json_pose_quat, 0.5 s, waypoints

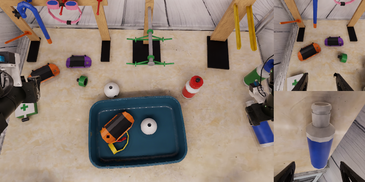R 293 -467 86, -20 -27 -94, 22 -95 23, 82. L 378 341 219, 76 6 -65, 4 -100 -4, 51. Camera 154 -4 754, 34 1 -94, 2 -100 0
{"right": {"position": [0.293, -0.467, 0.086], "rotation": [0.129, 0.980, 0.096, -0.116], "gripper": 0.082}, "left": {"position": [0.378, 0.341, 0.219], "rotation": [0.026, -0.908, -0.010, -0.418], "gripper": 0.051}}

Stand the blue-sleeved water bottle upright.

{"right": {"position": [0.295, -0.467, 0.087], "rotation": [0.129, 0.981, 0.094, -0.111], "gripper": 0.081}, "left": {"position": [0.294, 0.334, 0.222], "rotation": [0.007, -0.947, 0.028, -0.320]}}
